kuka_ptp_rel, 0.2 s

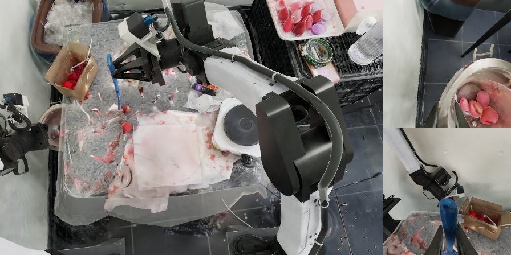R joints 21 126 87 3 -77 -28, 403 101 176, -18 98 -12, 98 16 -12, 16. L joints 26 116 42 16 19 17, 365 354 -52, 58 -6 -81, 4 -99 10, 18. Camera 118 1 682, 28 -8 -96, -10 -99 5

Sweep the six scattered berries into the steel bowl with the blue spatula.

R: PTP_REL {A1 2.03, A2 0.94, A3 1.01, A4 3.34, A5 1.63, A6 3.69}
R: GRIP(0.0)
L: GRIP(0.6)
